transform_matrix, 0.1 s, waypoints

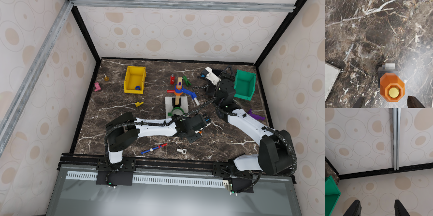R 420 -234 307, 95 -31 0, -4 -14 99, 40. L 171 -105 88, 24 -43 -87, -87 -50 1, 51. Camera -156 48 978, 46 3 -89, 5 -100 0
right matrix: 0.308 -0.042 0.951 0.420 0.940 -0.141 -0.311 -0.234 0.147 0.989 -0.004 0.307; gripper: 0.040
left matrix: 0.437 -0.867 0.240 0.171 -0.753 -0.498 -0.431 -0.105 0.493 0.007 -0.870 0.088; gripper: 0.051

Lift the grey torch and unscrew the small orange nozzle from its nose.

right matrix: 0.310 -0.036 0.950 0.420 0.939 -0.143 -0.312 -0.234 0.147 0.989 -0.010 0.307
left matrix: 0.432 -0.868 0.244 0.172 -0.751 -0.496 -0.436 -0.120 0.500 0.005 -0.866 0.078
